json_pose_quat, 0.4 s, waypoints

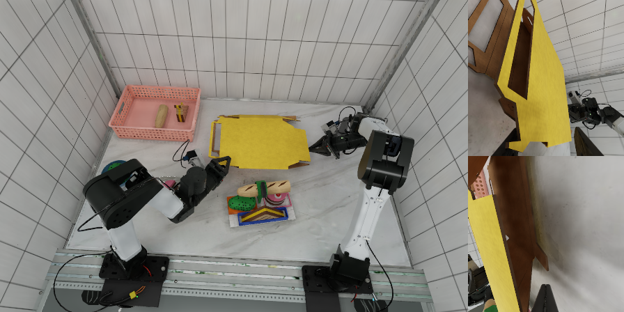R 450 -273 49, 14 78 -61, -9 -60 -79, 0. L 336 50 103, 84 -49 -21, 2 -37 93, 56. Camera -145 0 856, 56 3 -83, 5 -100 1
{"right": {"position": [0.450, -0.273, 0.049], "rotation": [0.440, -0.894, 0.072, -0.042], "gripper": 0.000}, "left": {"position": [0.336, 0.050, 0.103], "rotation": [0.489, 0.727, 0.276, 0.395], "gripper": 0.056}}

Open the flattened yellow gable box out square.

{"right": {"position": [0.445, -0.269, 0.050], "rotation": [0.456, -0.887, 0.069, -0.039]}, "left": {"position": [0.337, 0.049, 0.101], "rotation": [0.484, 0.730, 0.274, 0.396], "gripper": 0.055}}
